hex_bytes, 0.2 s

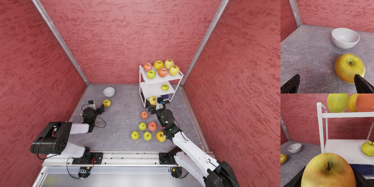R 101 538 379, -30 4 95, 95 1 30, 72. L -387 708 440, -13 31 94, 99 -5 15, 91. Camera 799, 1 77 64, 100 -1 0

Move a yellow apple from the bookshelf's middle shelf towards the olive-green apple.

7B66B485B8047D87F6AA5800800800800800800002
